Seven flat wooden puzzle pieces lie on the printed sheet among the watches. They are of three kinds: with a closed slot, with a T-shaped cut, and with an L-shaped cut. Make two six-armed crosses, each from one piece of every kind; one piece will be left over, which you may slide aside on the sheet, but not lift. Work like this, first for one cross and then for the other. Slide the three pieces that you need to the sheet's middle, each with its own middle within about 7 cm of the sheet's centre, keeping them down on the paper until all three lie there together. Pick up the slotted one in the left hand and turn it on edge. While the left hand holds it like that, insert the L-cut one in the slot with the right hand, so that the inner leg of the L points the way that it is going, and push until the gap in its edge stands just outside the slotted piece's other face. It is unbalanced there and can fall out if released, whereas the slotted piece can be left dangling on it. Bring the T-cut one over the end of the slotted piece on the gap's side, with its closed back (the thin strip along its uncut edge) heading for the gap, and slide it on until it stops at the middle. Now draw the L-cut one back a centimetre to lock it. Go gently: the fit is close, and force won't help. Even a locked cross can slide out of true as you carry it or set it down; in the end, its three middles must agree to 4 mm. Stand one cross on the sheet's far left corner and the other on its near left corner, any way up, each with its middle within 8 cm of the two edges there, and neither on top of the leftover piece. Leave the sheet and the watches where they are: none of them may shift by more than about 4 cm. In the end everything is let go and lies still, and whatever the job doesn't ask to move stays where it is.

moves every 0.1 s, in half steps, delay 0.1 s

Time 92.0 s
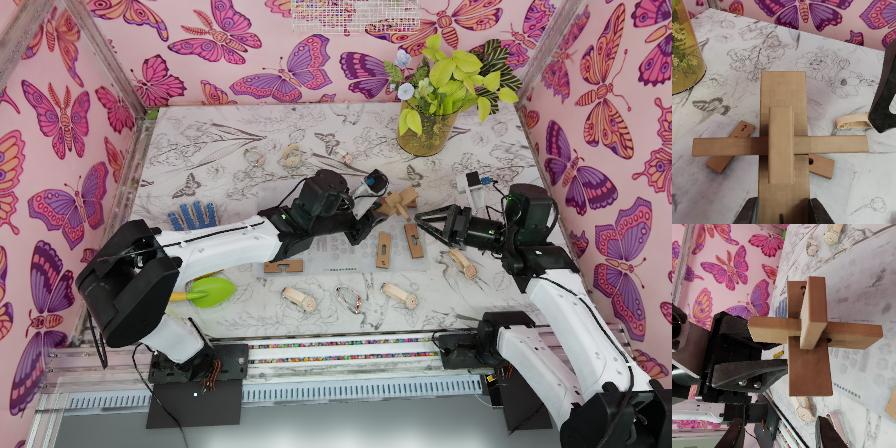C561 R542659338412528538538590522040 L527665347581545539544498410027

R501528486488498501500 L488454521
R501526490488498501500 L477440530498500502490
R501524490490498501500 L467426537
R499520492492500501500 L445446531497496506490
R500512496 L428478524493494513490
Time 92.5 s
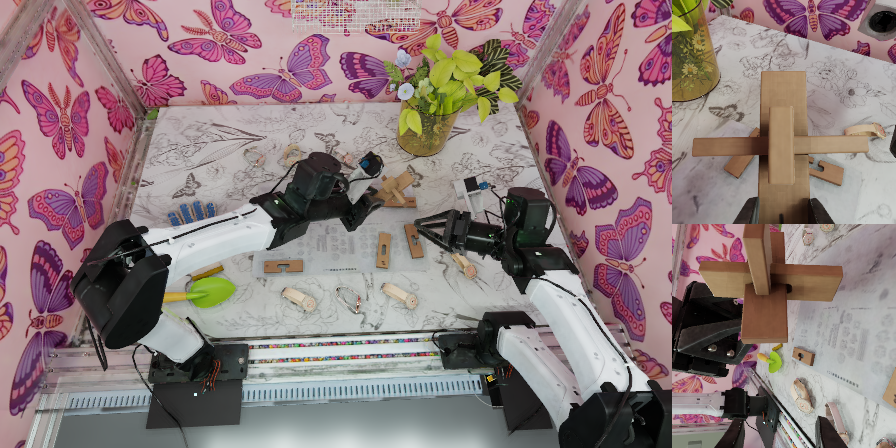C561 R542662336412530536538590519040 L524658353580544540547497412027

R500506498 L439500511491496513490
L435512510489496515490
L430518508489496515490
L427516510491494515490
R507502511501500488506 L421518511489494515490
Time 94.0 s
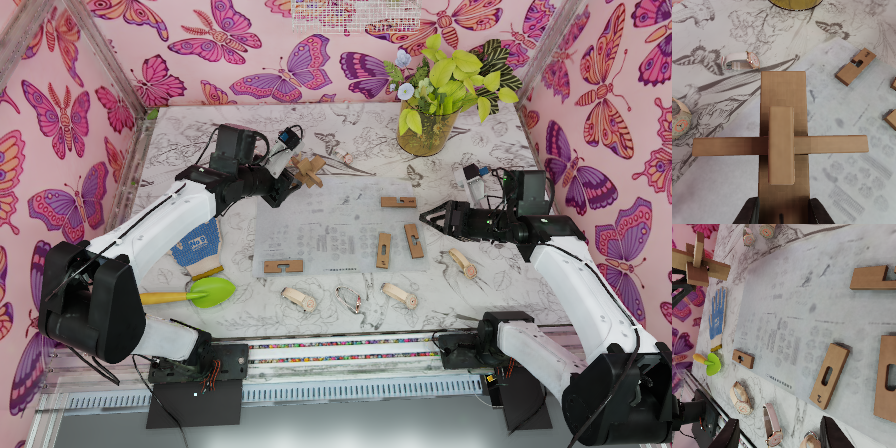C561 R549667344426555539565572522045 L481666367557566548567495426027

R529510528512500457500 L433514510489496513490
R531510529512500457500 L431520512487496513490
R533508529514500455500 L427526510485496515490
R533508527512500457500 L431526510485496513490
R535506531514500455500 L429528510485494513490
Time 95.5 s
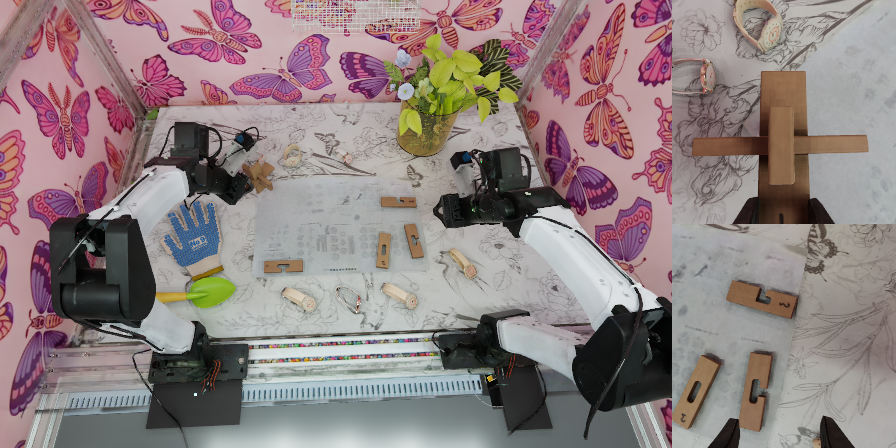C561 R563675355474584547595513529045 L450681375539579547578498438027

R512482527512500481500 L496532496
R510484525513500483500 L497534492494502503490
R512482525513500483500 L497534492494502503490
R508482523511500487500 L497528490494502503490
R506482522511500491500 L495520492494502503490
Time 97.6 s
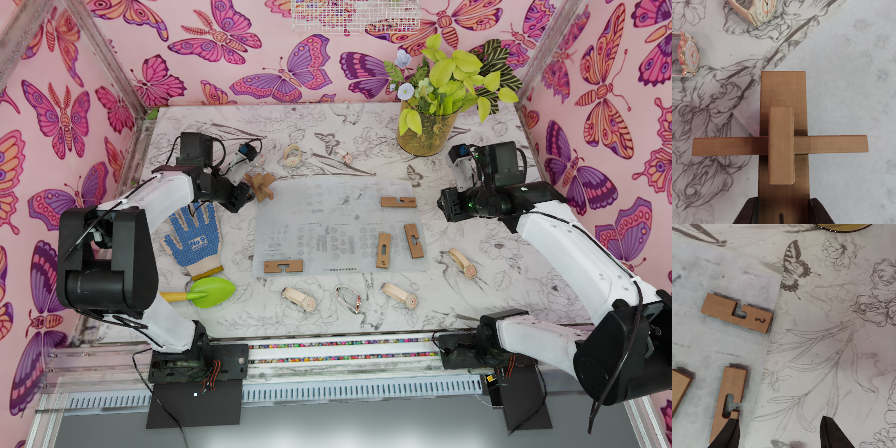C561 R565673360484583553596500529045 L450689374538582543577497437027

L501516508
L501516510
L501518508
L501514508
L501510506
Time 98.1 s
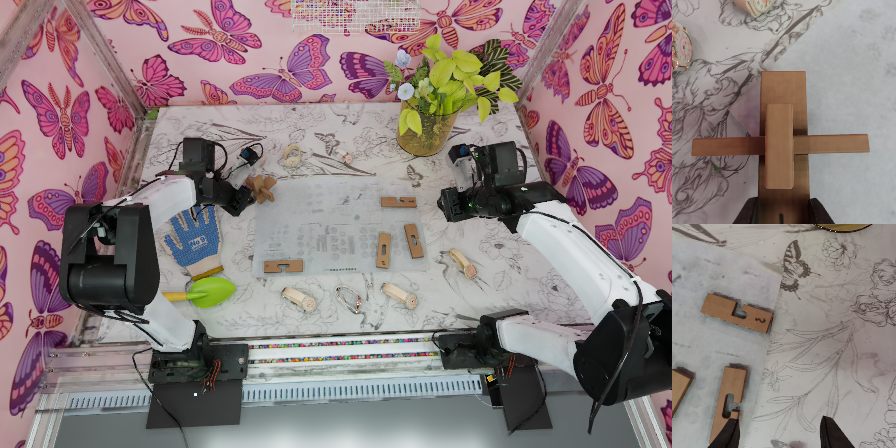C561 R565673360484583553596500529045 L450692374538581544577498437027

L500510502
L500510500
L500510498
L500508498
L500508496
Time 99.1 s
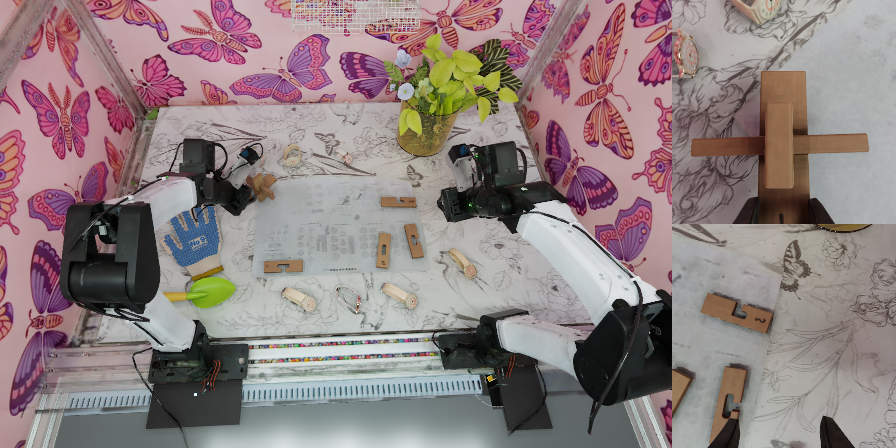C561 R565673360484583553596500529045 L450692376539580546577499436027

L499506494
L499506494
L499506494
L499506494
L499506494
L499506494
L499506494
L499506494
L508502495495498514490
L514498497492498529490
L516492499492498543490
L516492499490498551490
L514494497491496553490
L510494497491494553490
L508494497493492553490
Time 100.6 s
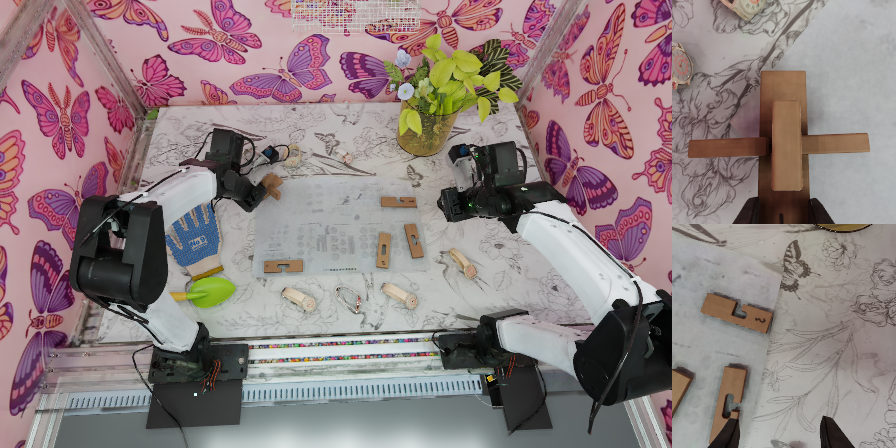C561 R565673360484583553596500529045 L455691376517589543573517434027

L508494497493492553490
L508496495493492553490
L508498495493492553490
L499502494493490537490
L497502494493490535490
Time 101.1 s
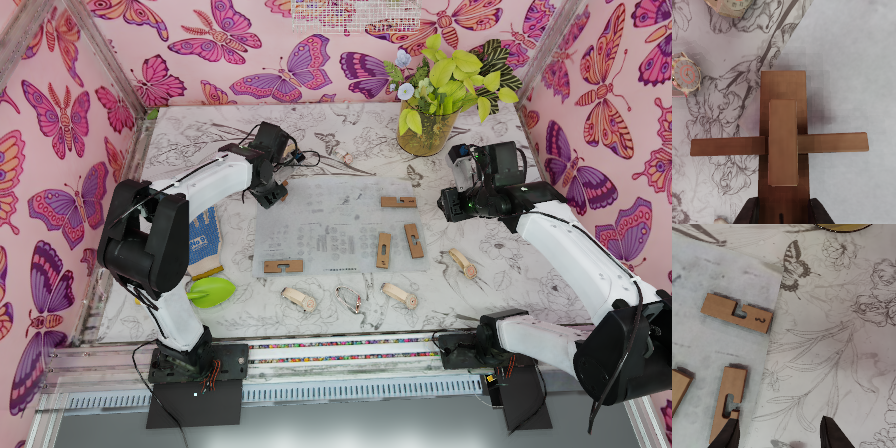C561 R565673360484583553596500529045 L460690377490591540565537433027

L499502494495492531490
L502502496495492531490
L501504494495492533490
L502504496495492533490
L502504496495494535490
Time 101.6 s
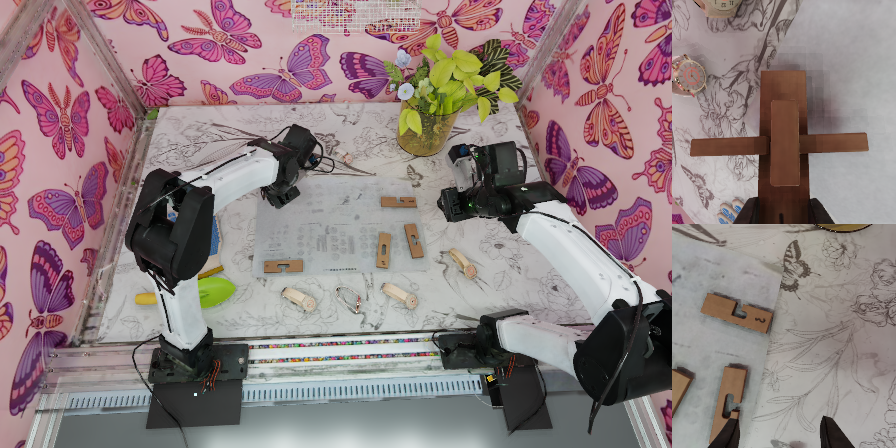C561 R565673360484583553596500529045 L463690377472588539556548433027

L497502494496494522490
L493502493497494512490
L491500493498492504490
L492500495496494502490
L493500495
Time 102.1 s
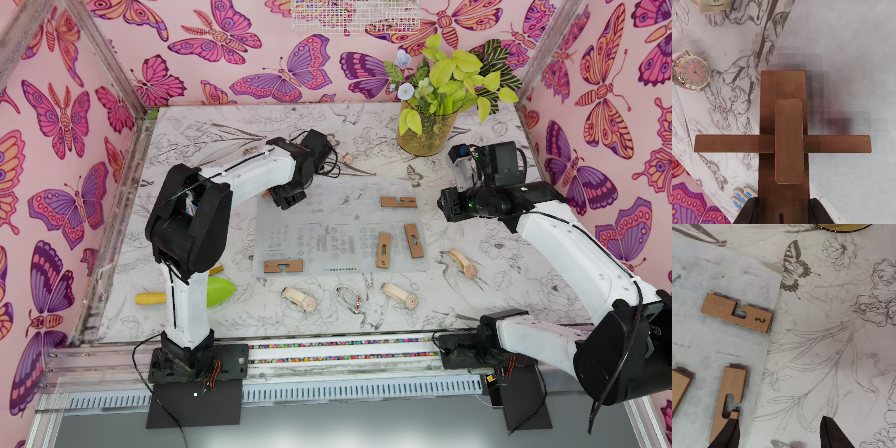C561 R565673360484583553596500529045 L464691377459583538550555433027

L495500494
L495500494
L496500496
hold
hold
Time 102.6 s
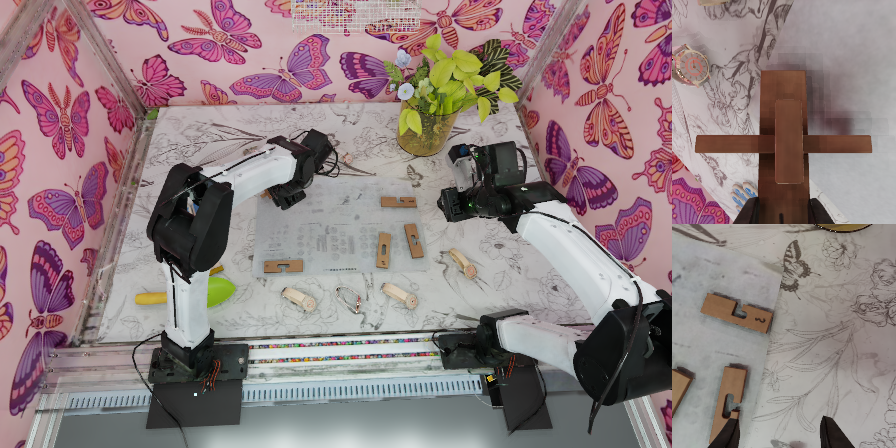C561 R565673360484583553596500529045 L463691377458583536550555433027

hold
hold
hold
hold
L502502500500500498519
L502502500500502498519
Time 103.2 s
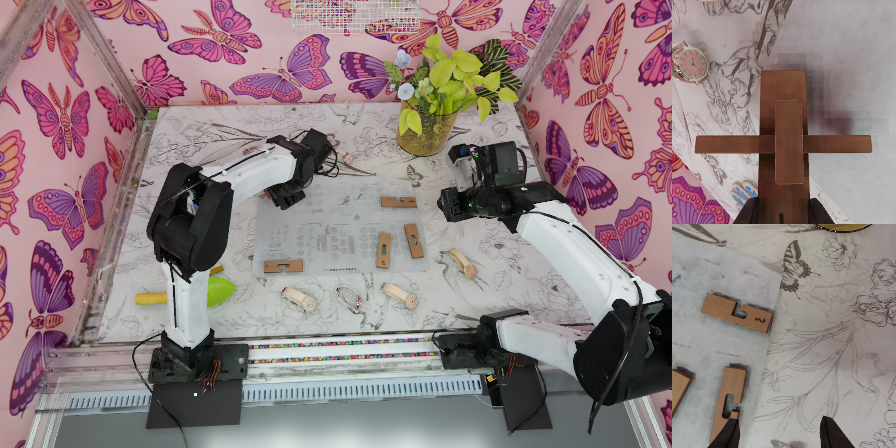C561 R565673360484583553596500529045 L463691377457583535551554433029

L504498502502502498515
L511486513512502495500
L516480521514502495500
L514480519514500495500
L521462508512500497500
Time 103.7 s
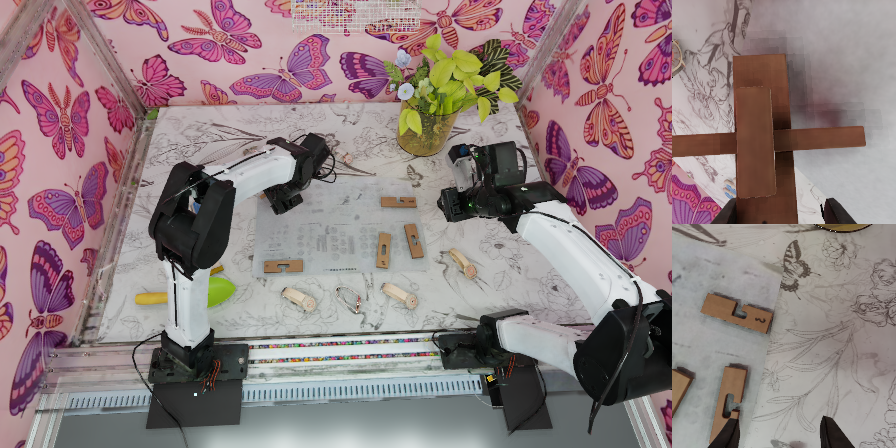C561 R565673360484583553596500529045 L461694375456585530550551430045

L526444498512500497500
L531424491510500497500
L531410485510498497500
L517386488508496499500
L503372490506494499500
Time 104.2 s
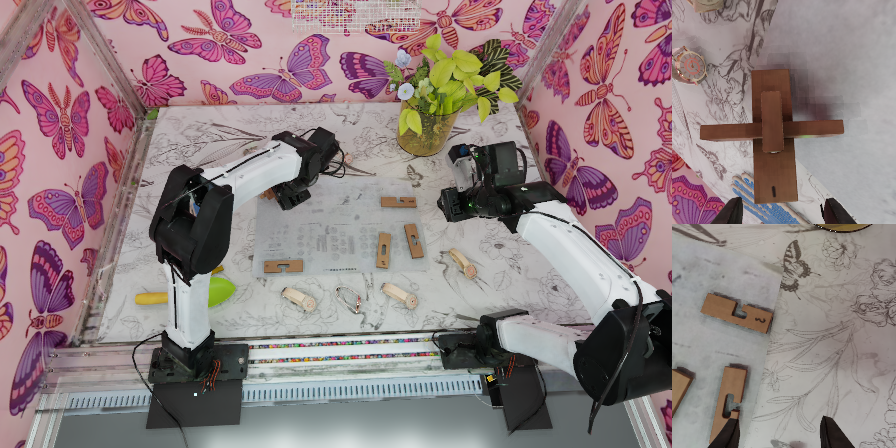C561 R565673360484583553596500529045 L467687374459584534549552430045

L493400491504494502500
L487436487
L484472483499496506500
L489486489499498506500
L493486495
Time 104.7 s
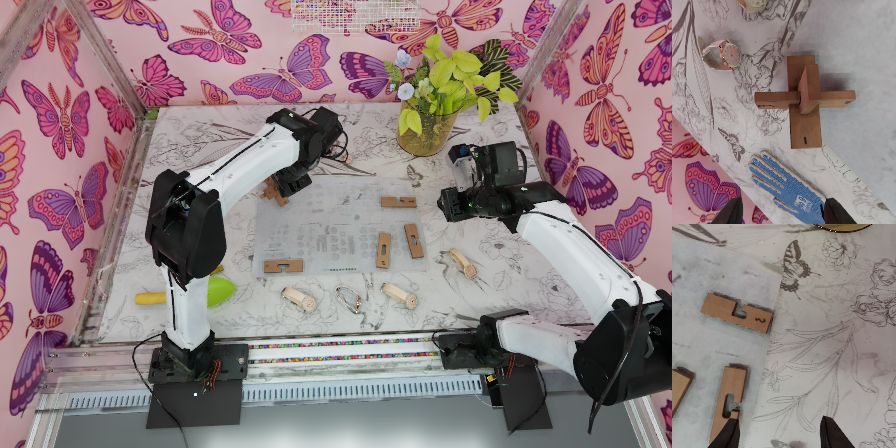C561 R565673360484583553596500529045 L468673374459584534551552432045

L498486500
L500488502
L502488504
L502492504
L502494502
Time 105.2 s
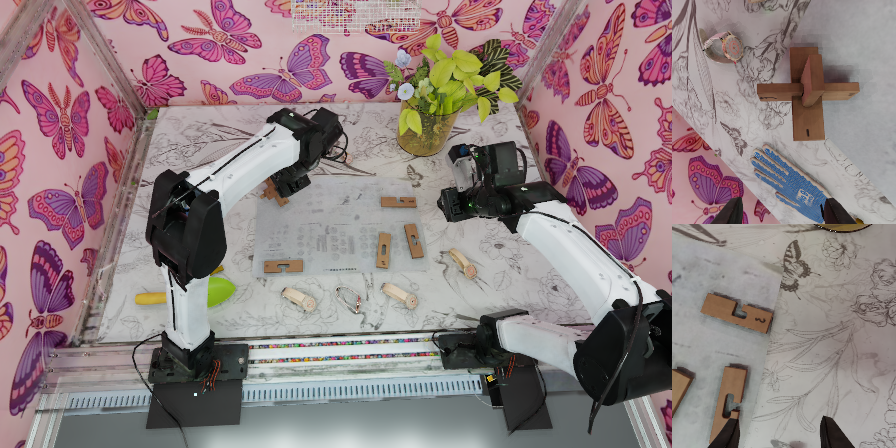C561 R565673360484583553596500529045 L467672373457584534550554432045

L500496502
hold
hold
hold
hold
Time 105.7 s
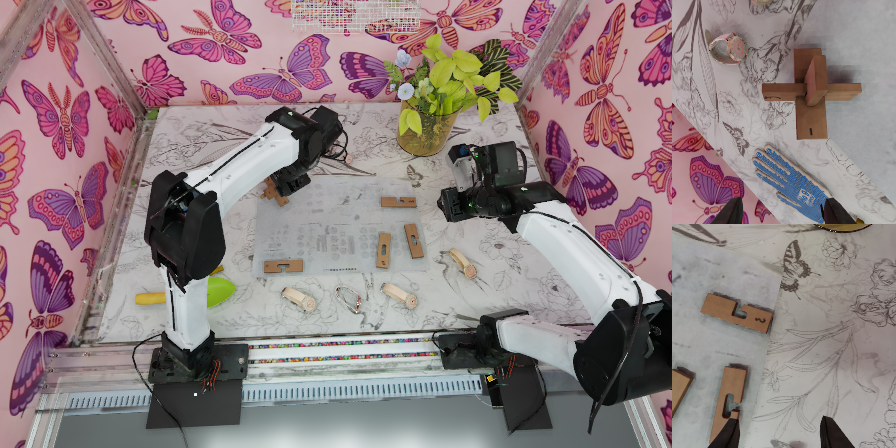C561 R565673360484583553596500529045 L467671373457583535551554433045

hold
R466524477480512496500 L497522466490516483500
R433548452461524491500 L496542434483534467500
R410566434445536489500 L500558408476550452500
R418564431441552487500 L510558413475556442500
R428558432439562487500 L525562423476560436500
R428558430439564489500 L533570423474566436500
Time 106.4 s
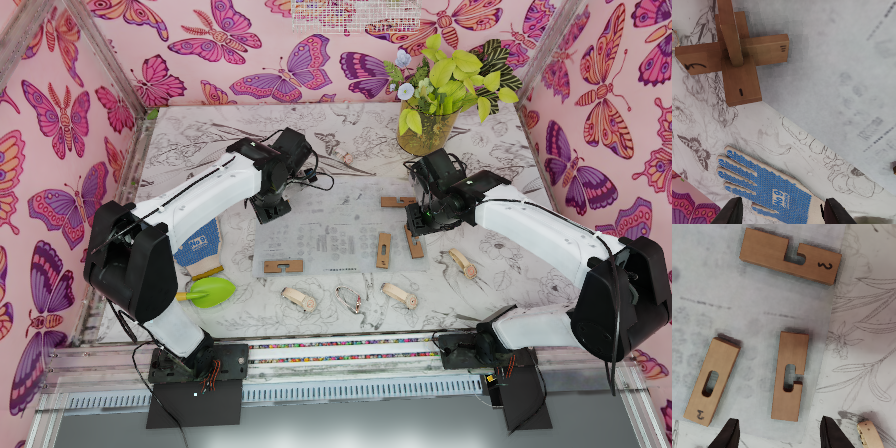C561 R548685349492596528598502522045 L462678356480593530545536418045

R425560424437564491500 L535572417472568434500
R418560417435562496500 L536566412474570432500
R444538439452548498500 L536562408474572430500
R474514460470532499500 L538556404476572430500
R498494480486520499500 L538534434483556445500
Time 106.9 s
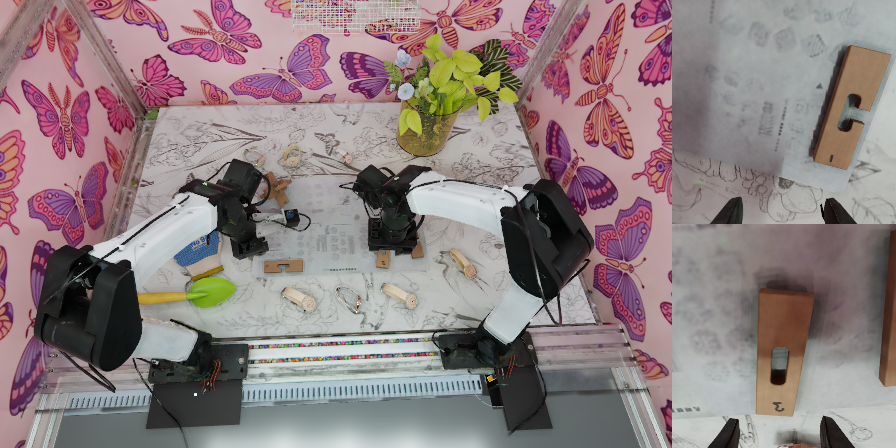C561 R532697338500600495600500492045 L460691338520597511523506403045

R503488490492512499500 L539514462493540461500
R503490494494508499500 L537498489500524472500
R504490496496506498500 L528500494498514480500
R504492498 L519502492497510484500
R506496497 L515504491497506488500
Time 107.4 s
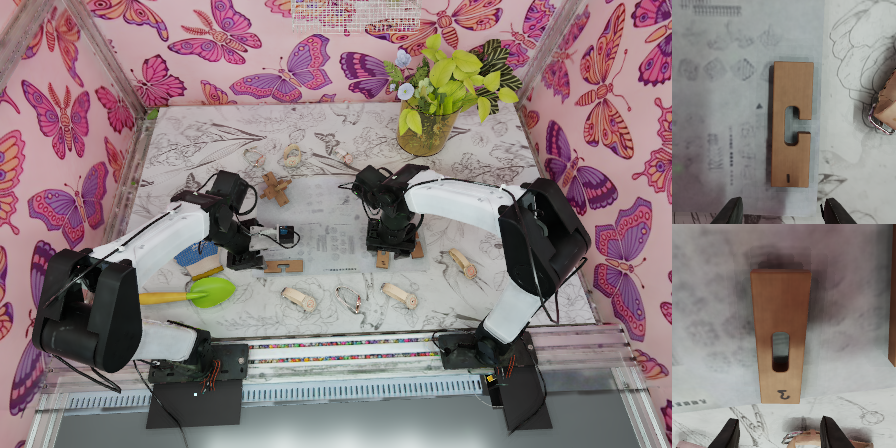C561 R531697336499600491599500486045 L463694333536593503506500400045

R504498500 L511506491495504490500
L507508491495502494500
L504506496
L502504498
hold
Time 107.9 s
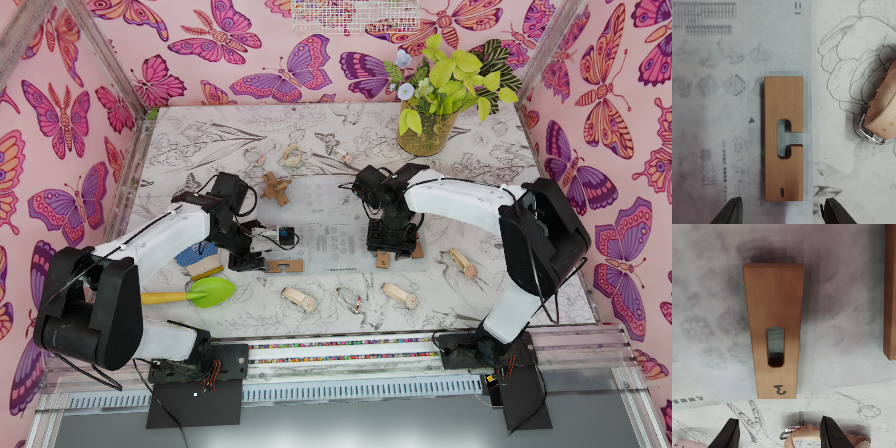C561 R532696336500599490599499485045 L465694332542591500503499400045

hold
hold
L498516500
L498526500
L498532502
L501528506
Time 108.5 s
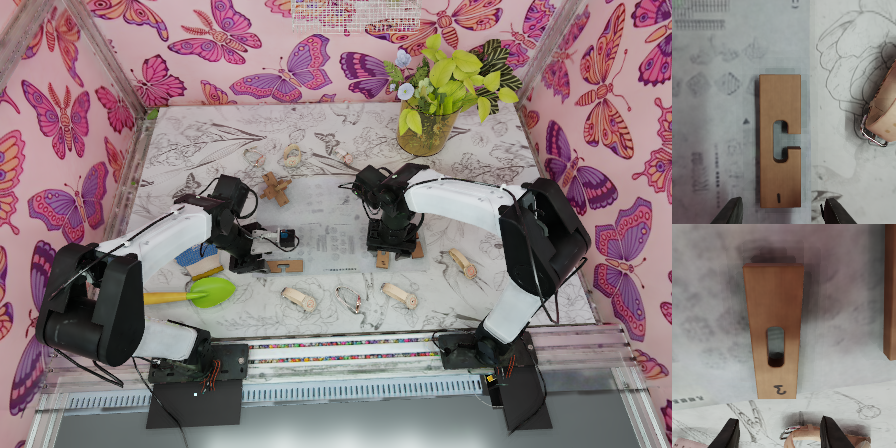C561 R532696336500599490599499485045 L465697331541591499503497400045

L501518510
L501516510
L501514508
L501516506
L501518506
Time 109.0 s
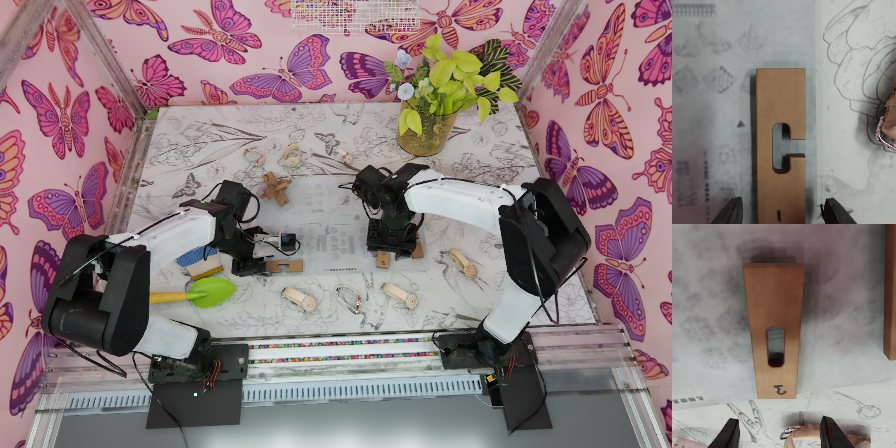C561 R532696336500599490599499485045 L465701331541591499503498400045

L501512506
L501506506
L501500506
L498500504
hold
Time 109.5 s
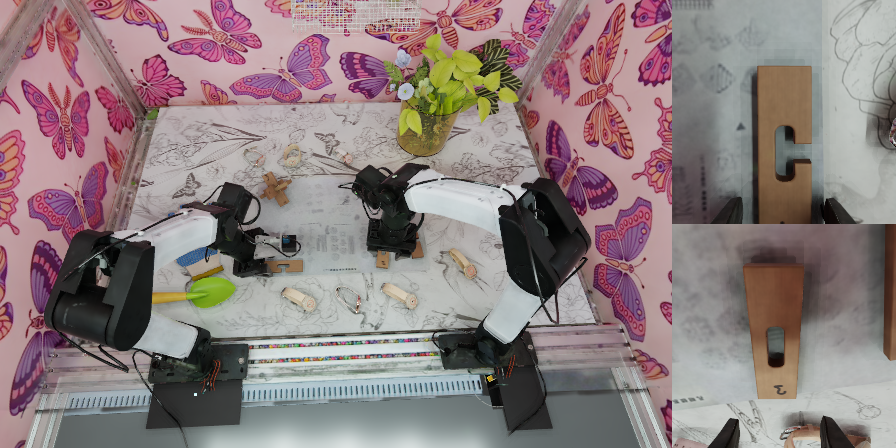C561 R532696336499599490599499485045 L465703332542591500503498400045

hold
hold
L498500500500498500469
L498500498500498500469
L498500500500498500483
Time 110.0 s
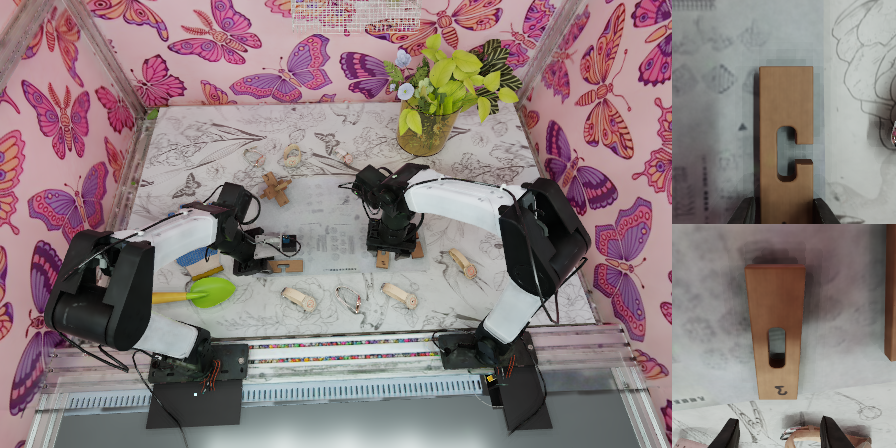C561 R532696336499599490599499485045 L465703332542591500503499400029

L498500498500500500488
L498500498500500500488
L498500498500500500488
L514498517499488506490
L527494536499474510490
L548494564499456510490
L560496589501440508490
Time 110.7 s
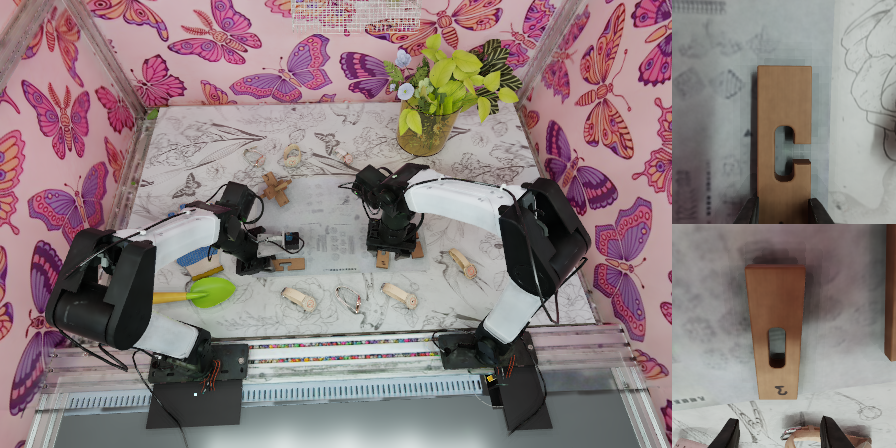C561 R532696336499599490599499485045 L467703333540592501509497400027

L567496604503426506490
L570494610504418504490
L567494604504414504490
L563494595504414502490
L549496576506424499490
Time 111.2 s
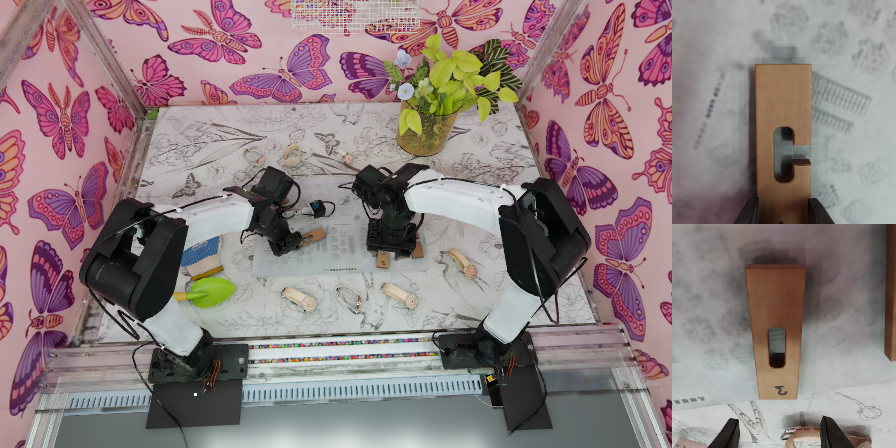C561 R532696336499599490599499485045 L479703347534593513542497409027

L535498559508434495490
L520498540508454497490
L513498531508472497490
L510498523508484499490
L510498519506492499490
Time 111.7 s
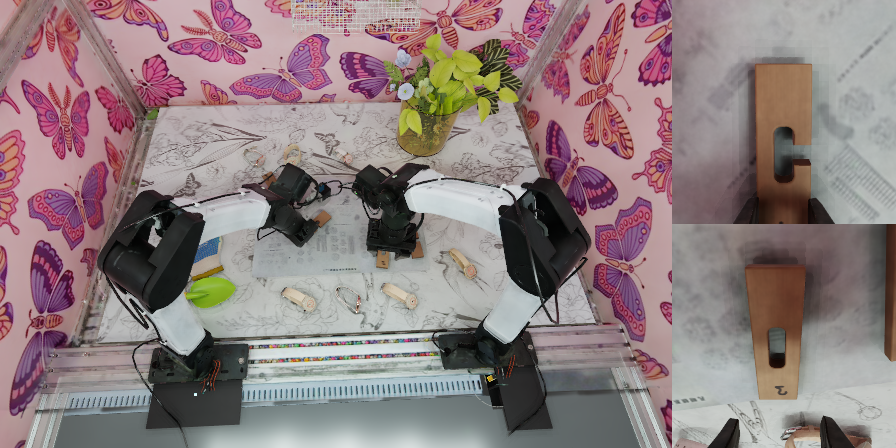C561 R532696336499599490599499485045 L485703355528593525571498429027

L512498517506496499490
L511498515506498499490
L509498513
L507498509
L505498506
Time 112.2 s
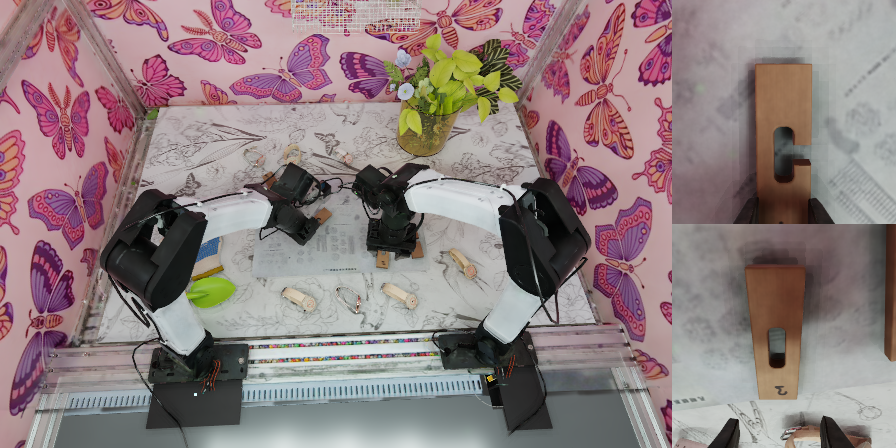C561 R532696336499599490599499485045 L486703357527592527573499432027

L502498504
hold
hold
hold
L500498500500500500519
L500498500500500500519
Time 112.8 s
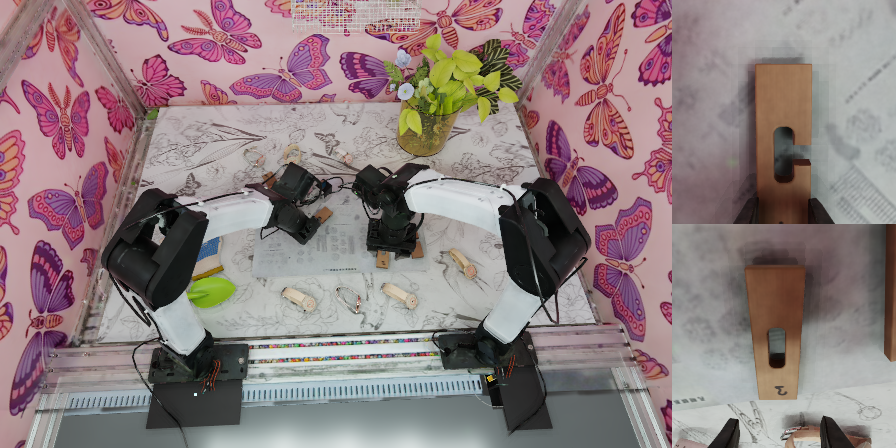C561 R532696336499599490599499485045 L486703358528592528573499432029

L500498500500500500515
hold
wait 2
L500470500
L500442500
L500434498
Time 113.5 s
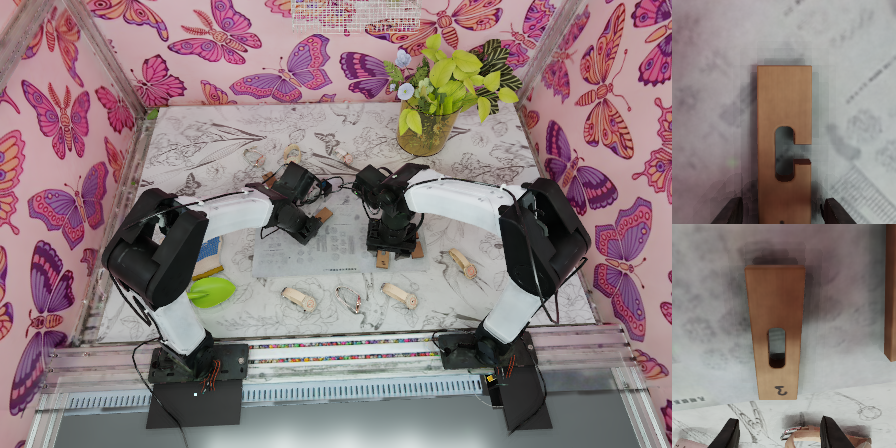C561 R532696336499599490599499485045 L486703358527592528573499432045

L495436494
L465444487502490498500
L436452482504480498500
L426456482504474498500
L412462482504470498500
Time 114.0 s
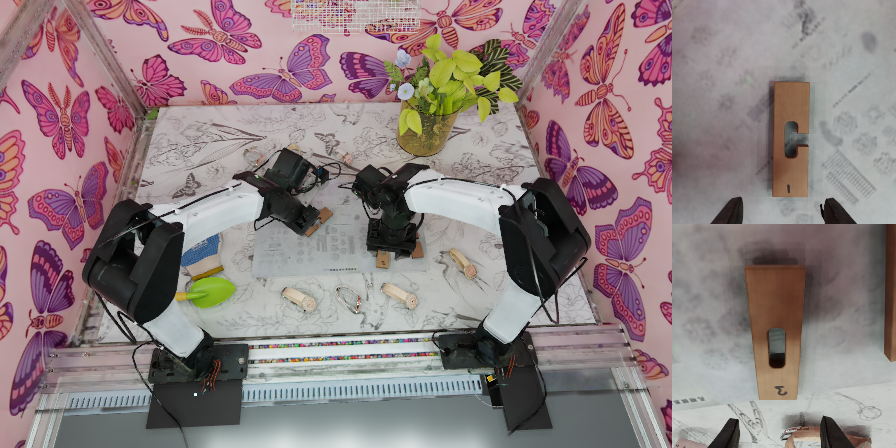C561 R532696336499599490599499485045 L484690358528590533576500435045

L412468484504468496500
L406472478504466496500
L430480482502474498500
L432478484504474498500
L428478484504472498500
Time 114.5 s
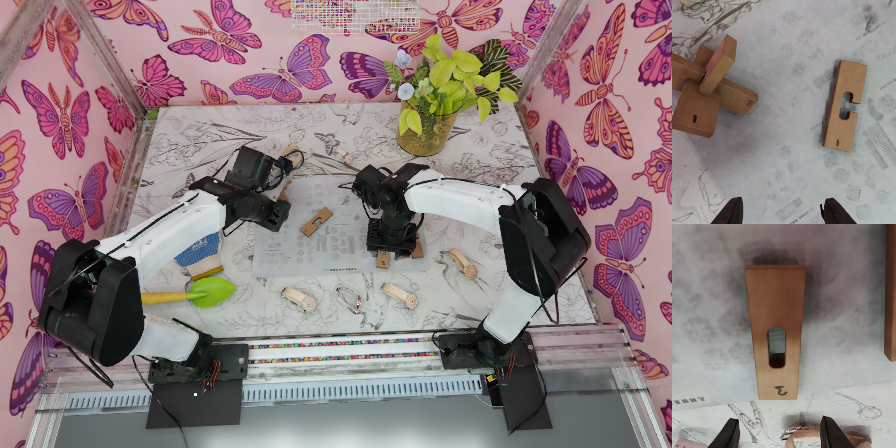C561 R532696336499599490599499485045 L470683358525587542586500449045

L416476479504468498500
L432478482504474498500
L444482483504480498500
L450492482502482500500
L450496482500482500500
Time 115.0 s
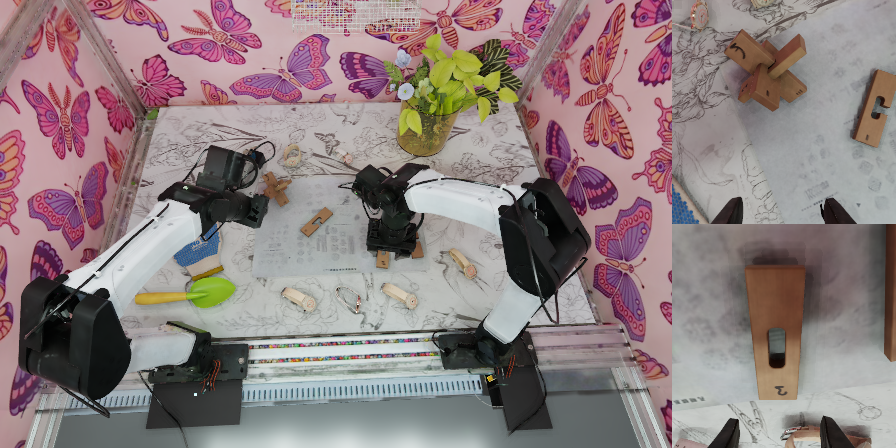C561 R532696336499599490599499485045 L458676357519584551593500464045

L456496484500484500500
L463496485500486500500
L469500485500488500500
L473502484500490500500
L473502484500490498500
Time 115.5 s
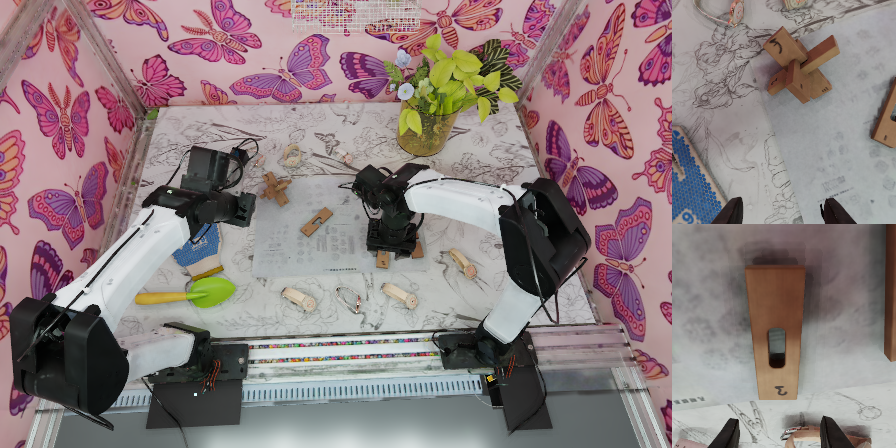C561 R532696336499599490599499485045 L451673356516583554596500471045

L473500486500490498500
L473500486500490498500
L481504488498494500500
L487506487
L491508489
